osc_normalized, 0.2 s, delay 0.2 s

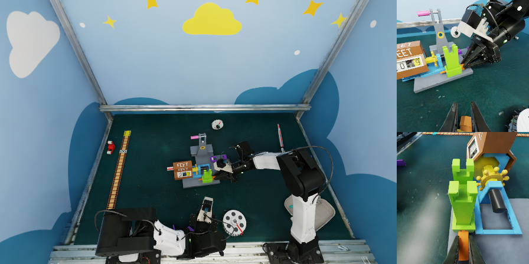R 317 -28 33, -12 85 -52, 99 13 -1, 12. L 168 22 89, 93 -25 -28, -26 -97 -2, 16. Camera -112 78 906, 63 -3 -78, -2 -100 2

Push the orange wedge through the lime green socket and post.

[-0.006, -0.024, -0.019, -0.034, 0.016, -0.009, 0.44, 0.000, 0.000, 0.000, 0.000, 0.000, 0.000, 0.64]
